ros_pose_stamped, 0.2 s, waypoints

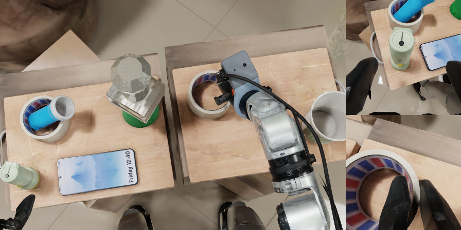R 408 -115 74, 68 21 -70, 30 -95 0, 13. L 245 305 139, 72 -26 -64, -31 -95 3, 75. Camera 150 31 920, 24 -4 -97, -15 -99 0
right_pose: {position: {x: 0.4082, y: -0.1149, z: 0.0741}, orientation: {x: -0.912, y: -0.138, z: -0.381, w: 0.059}}
right_gripper: {position: 0.0127}
left_pose: {position: {x: 0.2449, y: 0.3051, z: 0.1387}, orientation: {x: 0.895, y: -0.138, z: 0.416, w: 0.080}}
left_gripper: {position: 0.0750}

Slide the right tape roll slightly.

right_pose: {position: {x: 0.4090, y: -0.1127, z: 0.0732}, orientation: {x: -0.911, y: -0.141, z: -0.384, w: 0.058}}
right_gripper: {position: 0.0000}
left_pose: {position: {x: 0.2410, y: 0.3172, z: 0.1365}, orientation: {x: 0.901, y: -0.131, z: 0.408, w: 0.065}}
left_gripper: {position: 0.0756}
